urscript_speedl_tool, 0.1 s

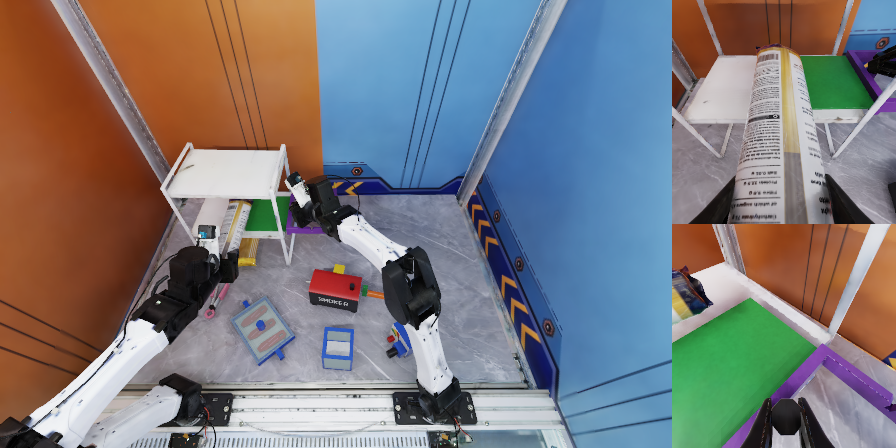R -131 665 632, -62 48 62, 71 1 71, 18. L -296 646 447, 3 43 90, 100 1 -4, 58. Camera 879, 0 76 64, 100 1 0

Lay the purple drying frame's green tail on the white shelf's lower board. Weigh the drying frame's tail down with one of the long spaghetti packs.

speedl(in_tool([0.000, 0.000, 0.000, -0.01, 0.02, -0.01]), a=5) # right
rq_move(255) # right
speedl(in_tool([0.000, 0.000, 0.000, 0.00, 0.00, 0.00]), a=5) # left
rq_move(210) # left
